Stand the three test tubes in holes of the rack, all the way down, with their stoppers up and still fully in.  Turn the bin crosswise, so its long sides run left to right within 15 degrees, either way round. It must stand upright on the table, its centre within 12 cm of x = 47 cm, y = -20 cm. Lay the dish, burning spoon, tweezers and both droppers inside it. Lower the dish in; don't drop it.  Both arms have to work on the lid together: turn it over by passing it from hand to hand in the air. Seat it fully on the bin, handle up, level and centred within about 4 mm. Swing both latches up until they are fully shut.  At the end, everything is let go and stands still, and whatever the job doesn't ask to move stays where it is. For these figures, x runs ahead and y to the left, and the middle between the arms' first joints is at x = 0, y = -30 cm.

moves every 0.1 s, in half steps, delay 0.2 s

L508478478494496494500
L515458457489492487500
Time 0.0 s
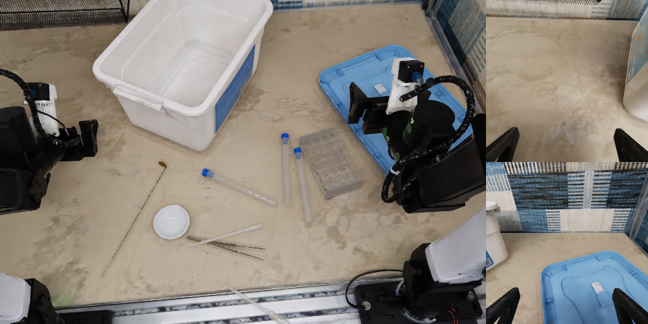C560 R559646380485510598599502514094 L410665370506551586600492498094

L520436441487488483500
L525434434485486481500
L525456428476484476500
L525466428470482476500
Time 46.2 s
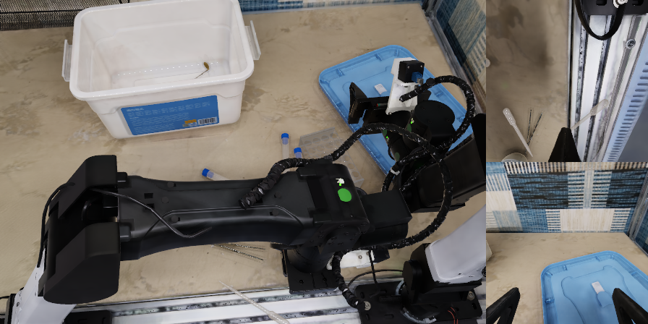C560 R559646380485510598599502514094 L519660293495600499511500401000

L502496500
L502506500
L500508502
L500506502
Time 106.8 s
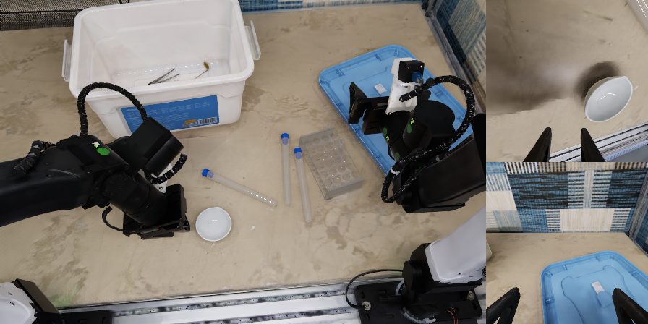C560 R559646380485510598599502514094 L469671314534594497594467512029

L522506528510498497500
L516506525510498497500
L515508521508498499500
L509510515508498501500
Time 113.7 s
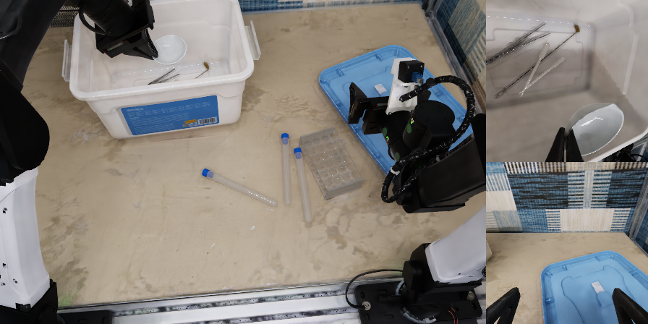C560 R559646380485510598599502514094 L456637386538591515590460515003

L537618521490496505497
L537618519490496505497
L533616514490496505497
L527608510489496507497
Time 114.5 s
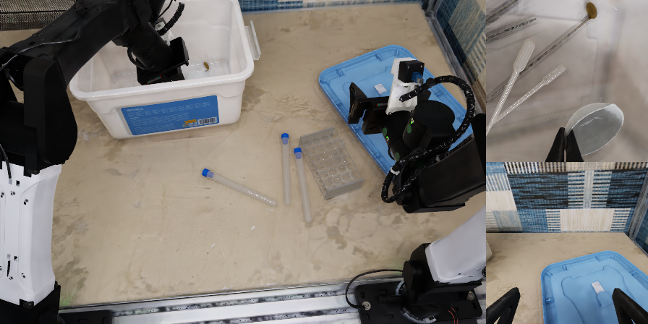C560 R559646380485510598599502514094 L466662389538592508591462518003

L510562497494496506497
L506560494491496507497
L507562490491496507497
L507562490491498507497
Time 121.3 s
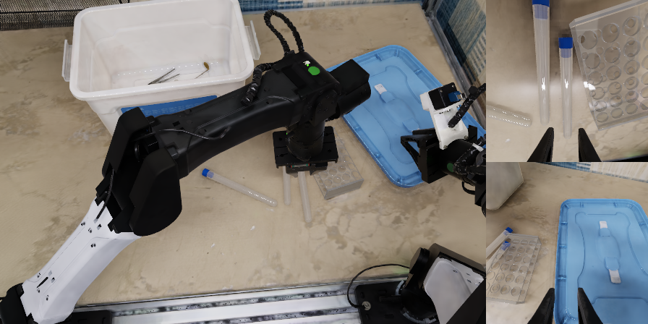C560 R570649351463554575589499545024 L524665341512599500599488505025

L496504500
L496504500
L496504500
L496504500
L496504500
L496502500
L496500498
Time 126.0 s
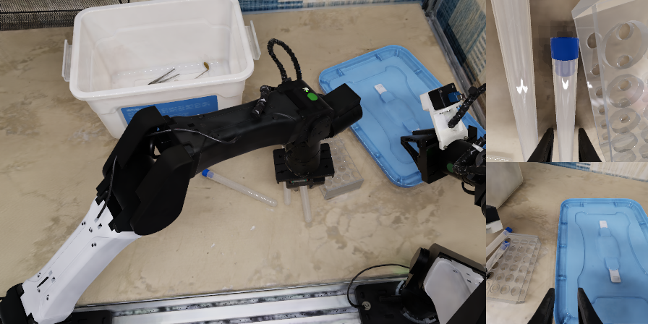C560 R570649351463554575589499545024 L526679341515599499599486507025

L500498500500500500475
L498498502502500500487
L498498502502500500487
L498498502502500500487
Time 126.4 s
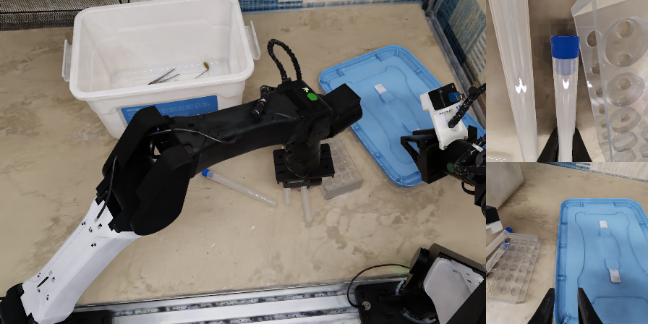C560 R570649351463554575589499545024 L526679341515599498599485507013

L494452502
L488408501
L490376503508502499490
L490360505512504495490
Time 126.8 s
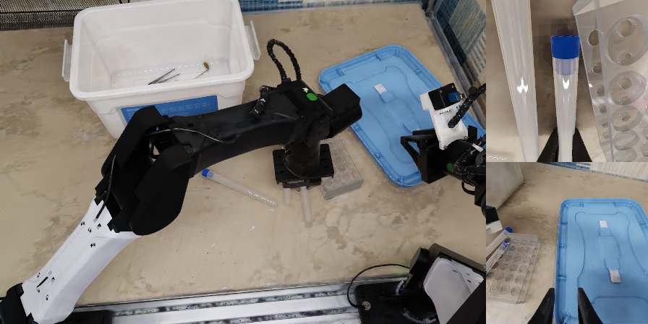C560 R570649351463554575589499545024 L525678340514599498599486507013

L494388504525510492490
L498424502533516492490
L506456504541520491490
L525470510547522487490
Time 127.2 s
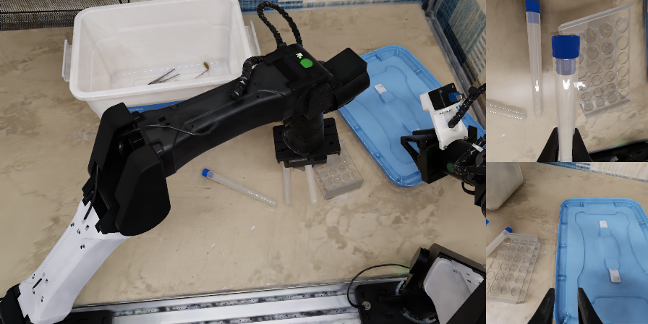C560 R570649351463554575589499545024 L525658341520598504598480505013

L539472519553524482490
L546464527556522478490
L550454532558522476490
L552446536560522474490
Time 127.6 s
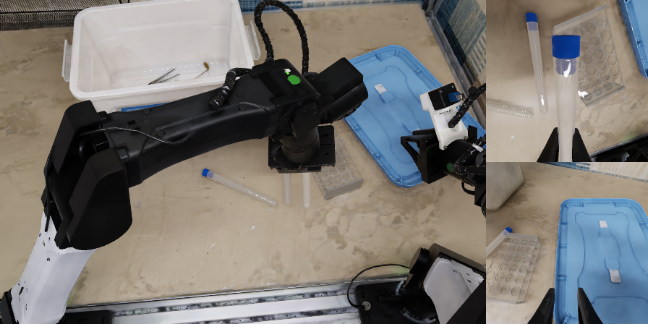C560 R570649351463554575589499545024 L524655339524596517597477491013

L552444534560522472490
L550444532560520472490
L552440532562520472490
L554436530562520470490
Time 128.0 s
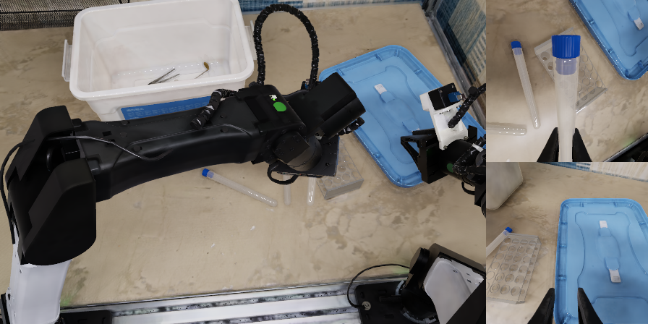C560 R570649351463554575589499545024 L527652340534589532593473476013

L554432530562520470490
L554426528562520470490
L554422528562520468490
L552418524562520468490
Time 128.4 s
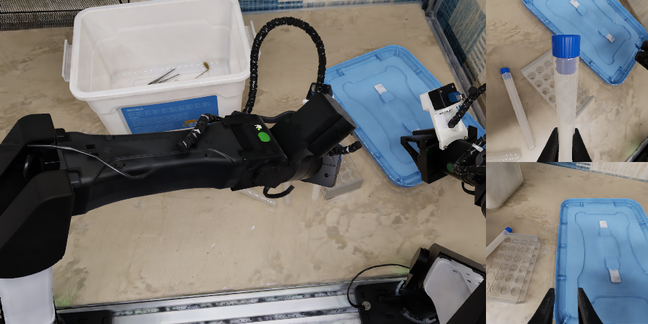C560 R570649351463554575589499545024 L531649341547575547586472457013

L551416522563520466490
L551412520563520466490
L549408517563520464490
L549404515563520464490
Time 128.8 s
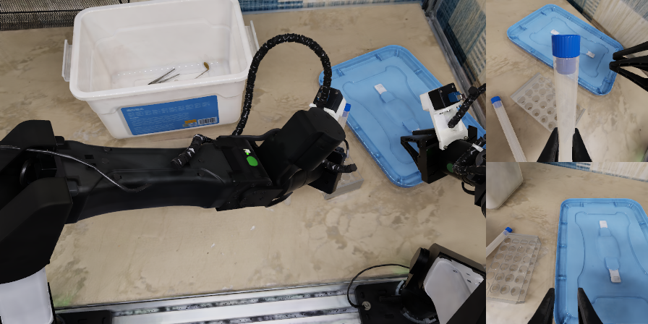C560 R570649351463554575589499545024 L536645342559559555578476442013

L547402513563520462490
L545404509563522462490
L544416507561524464490
L542430505560524468490
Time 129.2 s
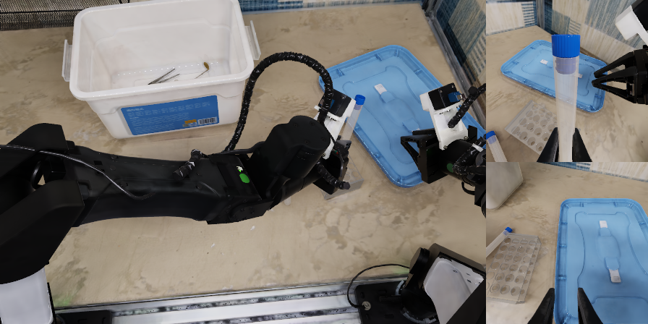C560 R570649351463554575589499545024 L540639343570539560569484430013

L540478503554522472490
L534518504548518475490
L524524504535512480490
L516520501527508484490
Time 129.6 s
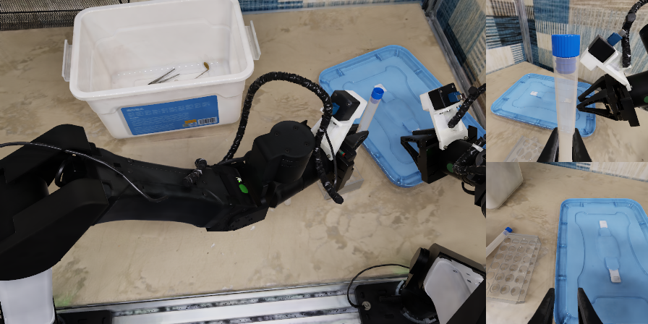C560 R570649351463554575589499545024 L544631343580518558560493420013

L510500501521506481490
L508498503517504481490
L506514502513502485490
L506524502511500489490
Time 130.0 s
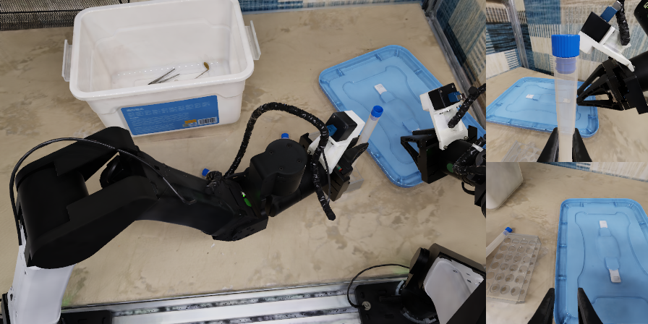C560 R570649351463554575589499545024 L547639343583510555555499417013

L506520502511500491490
L504514502511500491490
L504512502509500491490
L504514502509500491490
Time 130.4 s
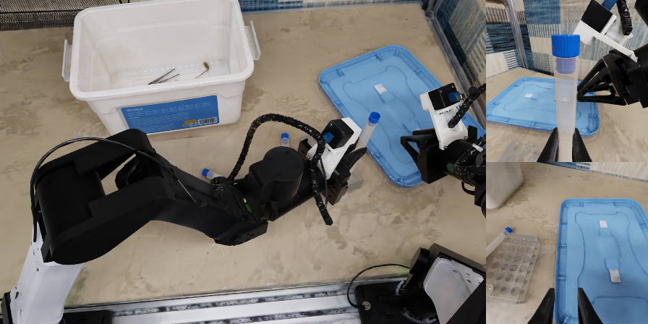C560 R570649351463554575589499545024 L547643343583508555555499417013

L504518502509500493490
L502514502509500493490
L502508502509500493490
L502502502509500493490
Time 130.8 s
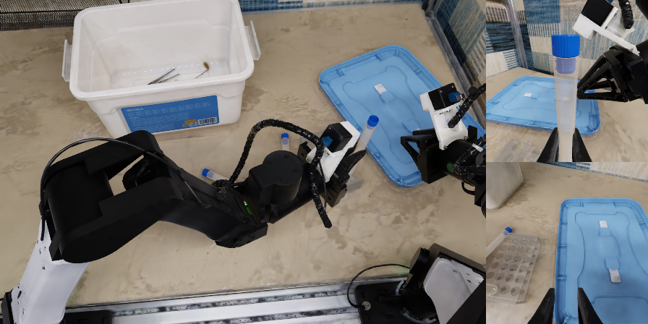C560 R570649351463554575589499545024 L547645343583507555555499417013

L502500502509500493490
L502502502509500493490
L502502502509500493490
L502502502506500494490
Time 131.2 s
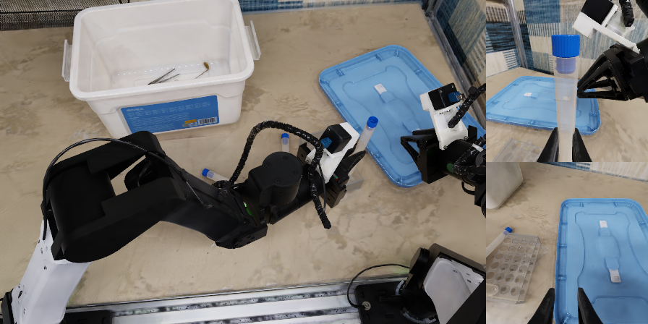C560 R570649351463554575589499545024 L547646343583506555555499417013

L502492502504500494490
L502482502505500492490
L502484502504500494490
L502490500
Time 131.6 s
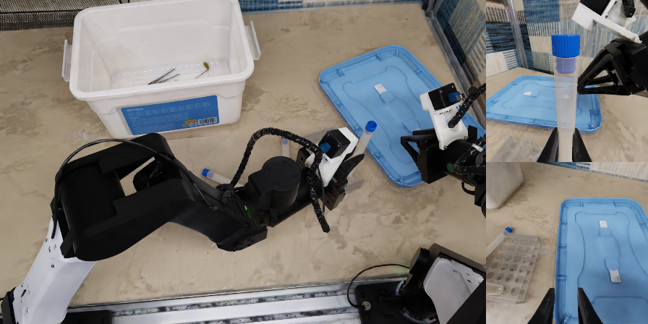C560 R570649351463554575589499545024 L547647343583505555555501417013

hold
hold
hold
hold
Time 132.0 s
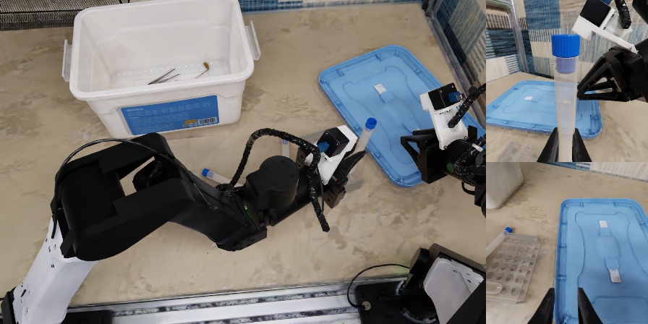C560 R570649351463554575589499545024 L547646343583502555555501417013

L502510500
L500516500
L500522500
L500522500
L498524500
L498524500
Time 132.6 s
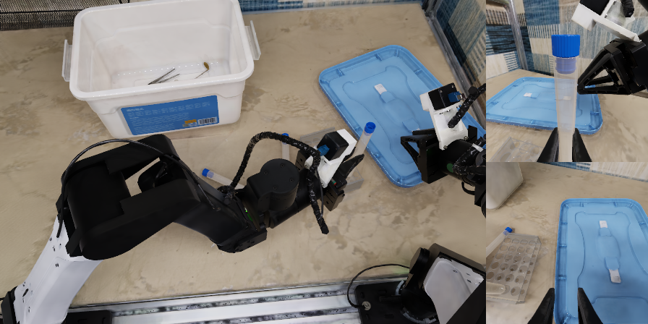C560 R570649351463554575589499545024 L547649343583503555555501417013

L498520500
L498510500
L500506500
L500504502
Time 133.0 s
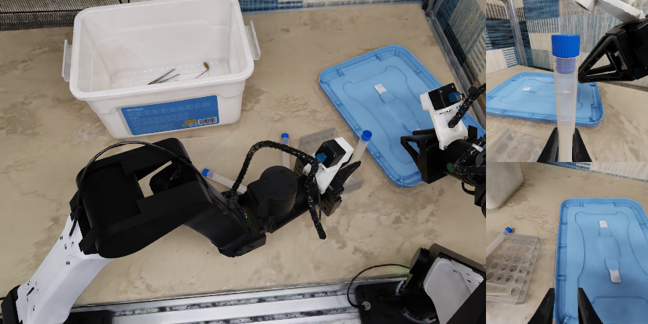C560 R570649351463554575589499545024 L547654343583504555555501417013

L500510500
L500512500
L500510502
L502504502
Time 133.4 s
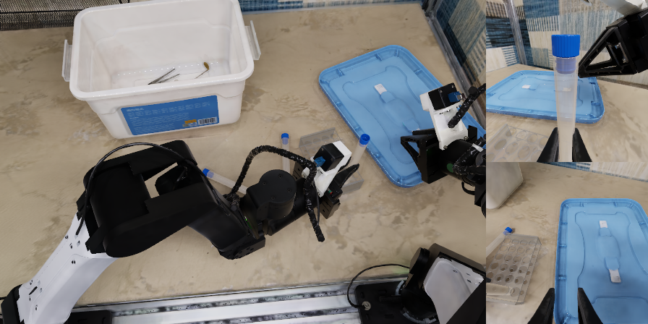C560 R570649351463554575589499545024 L547657343583504555555501417013

hold
hold
hold
hold
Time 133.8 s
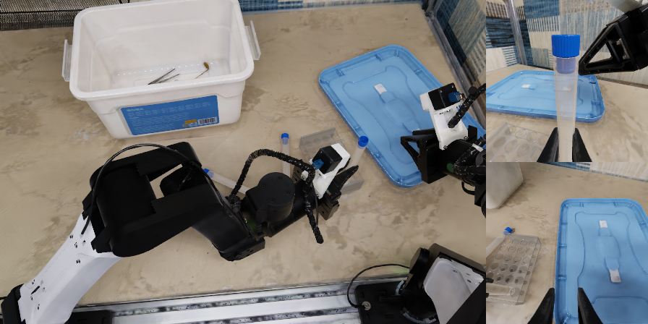C560 R570649351463554575589499545024 L547657343583502555555501417013

L500500502498500500517
L500500500498500500517
L500500502498500500514
hold
hold
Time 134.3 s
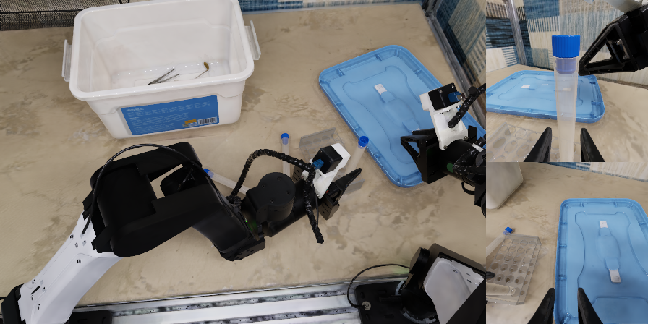C560 R570649351463554575589499545024 L547657343583502555555501417029

hold
L479486484
L456472471
L443460462
L442434470490494497500
L449418484482488497500
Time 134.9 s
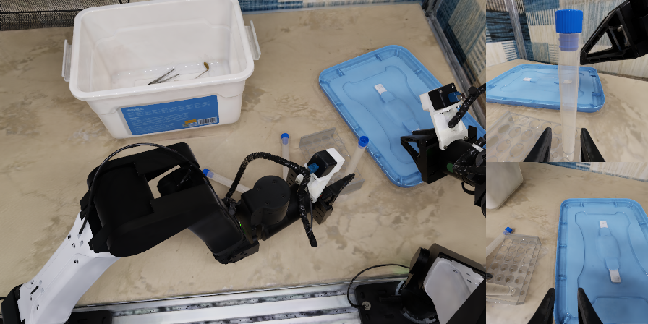C560 R570649351463554575589499545024 L543661341583507555555502416029

L458438497470482504500
L466472506461480511500
L469510510454478521500
L469530512450476527500
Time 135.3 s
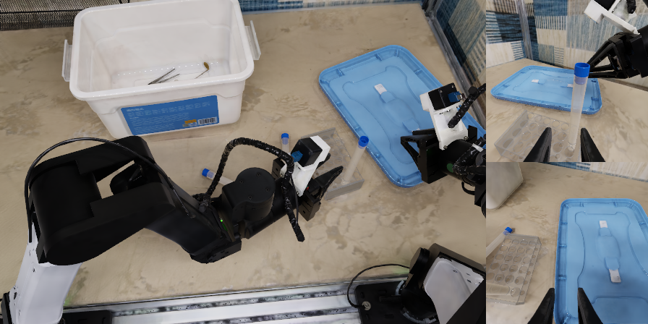C560 R570649351463554575589499545024 L536649339581510558558494419029

L471524516450476527500
L469510518450474525500
L465504518452474523500
L461508517452474525500
